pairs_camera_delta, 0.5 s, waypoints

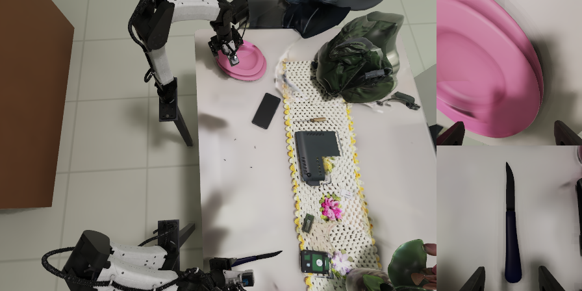R 57 416 734, 63 10 77, 15 96 -24, 51. L 38 -405 940, 14 19 97, -92 40 5, 84. Camera 897, 0 -25 -97

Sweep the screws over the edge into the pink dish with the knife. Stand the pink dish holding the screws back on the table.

R: position x=+1 y=-2 z=-1 rotation rx=-0.2 ry=+0.8 rz=-1.0 grip=-1 | L: position x=-6 y=+3 z=+2 rotation rx=-1.1 ry=-1.3 rz=+0.3 grip=-1
